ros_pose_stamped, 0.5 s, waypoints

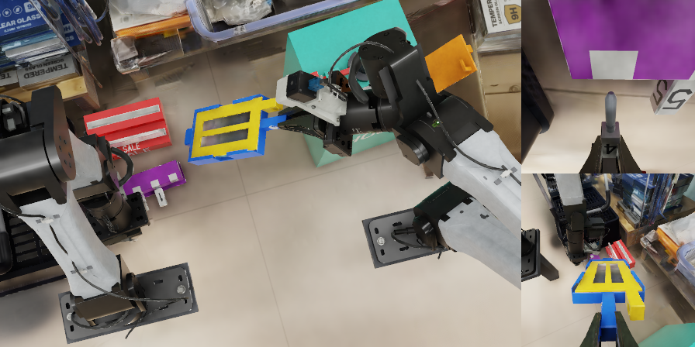R 193 -50 343, 24 82 -52, 94 -33 -8, 14. L 122 253 41, -30 -2 -95, 12 -99 -1, 13. Camera -8 36 1157, 16 -4 -99, -23 -97 0
right_pose: {position: {x: 0.1933, y: -0.0497, z: 0.3426}, orientation: {x: -0.721, y: -0.490, z: -0.379, w: 0.310}}
right_gripper: {position: 0.0139}
left_pose: {position: {x: 0.1223, y: 0.2532, z: 0.0411}, orientation: {x: 0.987, y: 0.061, z: -0.151, w: 0.002}}
left_gripper: {position: 0.0133}

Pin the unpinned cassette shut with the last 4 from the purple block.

right_pose: {position: {x: 0.1934, y: -0.0475, z: 0.3441}, orientation: {x: -0.721, y: -0.488, z: -0.379, w: 0.314}}
right_gripper: {position: 0.0000}
left_pose: {position: {x: 0.1308, y: 0.2309, z: 0.1055}, orientation: {x: 0.990, y: 0.042, z: -0.135, w: 0.028}}
left_gripper: {position: 0.0000}
